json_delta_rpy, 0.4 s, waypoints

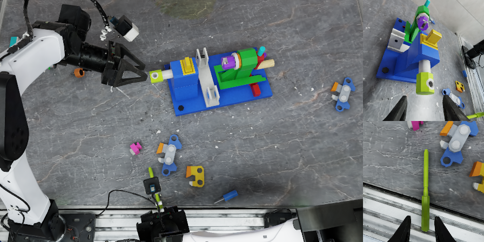R 33 48 58, 46 17 -87, 28 -96 -4, 32. L 365 96 124, -8 -91 -42, -84 -16 51, 48. Camera 3 6 815, 32 -1 -95, -1 -100 1

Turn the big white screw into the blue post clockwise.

{"right": {"position": {"x": -7.4, "y": -4.2, "z": -5.3}, "rotation": {"roll": -2.1, "pitch": 0.3, "yaw": -0.5}}}
